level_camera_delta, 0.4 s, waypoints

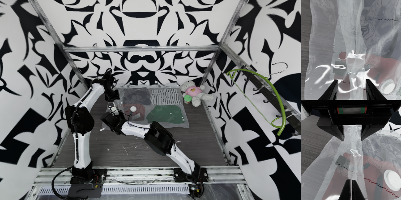R -245 690 444, -20 43 88, 95 -13 28, 2. L -274 681 552, 10 96 26, 96 -16 23, 43. Camera 801, 0 78 63, 100 0 0

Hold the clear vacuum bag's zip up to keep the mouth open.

R500500500500500500498 L492460494500499501501
